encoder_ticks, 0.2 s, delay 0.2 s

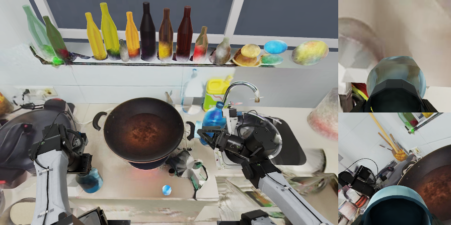R joints 12 57 34 29 -54 47, 262 -82 487, 40 91 6, 69 -26 -67, 61. L joints 27 64 58 -72 4 25, 189 364 324, 22 3 -98, 3 -100 -2, 54. Camera -102 48 988, 66 -2 -75, 0 -100 3
2187,2699,2435,2374,1436,2585,61,2356,2780,2710,1231,2094,2333,54

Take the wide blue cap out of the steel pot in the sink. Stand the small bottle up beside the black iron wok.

2279,2764,2447,2592,1518,2742,20,2358,2796,2737,1234,2123,2341,14
